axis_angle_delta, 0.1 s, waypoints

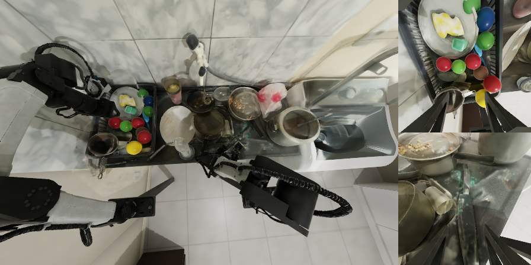R 242 -197 32, 55 -60 -59, -74 -67 -1, 60. L 410 371 210, 15 -2 -99, -17 -99 0, 63. Camera 172 10 666, 27 -5 -96, -6 -100 3

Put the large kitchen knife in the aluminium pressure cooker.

right position: 0.4 -0.4 -1.2; rotation: -0.12 0.69 0.71 1.0; gripper: 6.0
left position: 0.0 -0.1 0.0; rotation: 0.88 0.00 -0.47 0.2; gripper: 6.3
